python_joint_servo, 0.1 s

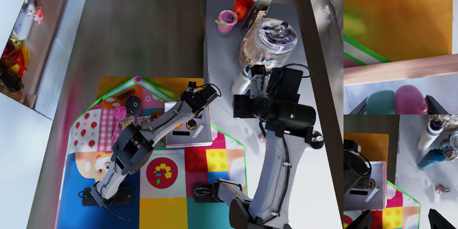R joints -14 77 99 -83 -6 -12, 281 -277 303, 49 0 -87, 0 -100 1, 71. L joints -49 129 110 -58 -15 -42, 354 -114 57, 33 2 -94, -10 -99 -5, 64. Camera 43 -26 889, 33 -2 -94, -2 -100 1
right.servo_j([-0.238, 1.346, 1.730, -1.449, -0.101, -0.217])
right.gripper.move(0.071)
left.servo_j([-0.858, 2.257, 1.927, -1.016, -0.255, -0.731])
left.gripper.move(0.064)

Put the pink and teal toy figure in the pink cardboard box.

left.servo_j([-0.873, 2.268, 1.890, -0.939, -0.225, -0.736])
left.gripper.move(0.023)
